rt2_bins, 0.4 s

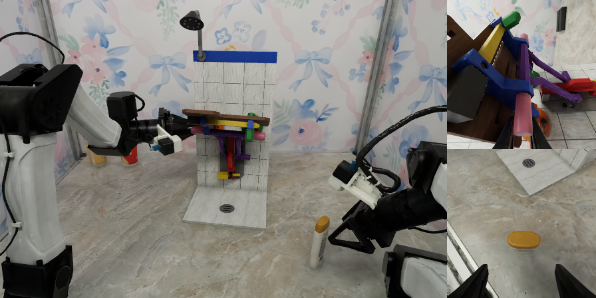R 120 -231 121, 47 53 -70, 75 -66 0, 73. L 383 76 242, 16 -99 1, 8 0 -100, 15. Camera -317 18 484, 92 -2 -40, -2 -100 1

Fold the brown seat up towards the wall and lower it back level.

0 128 128 128 128 128 128 50 139 126 133 130 132 126 233
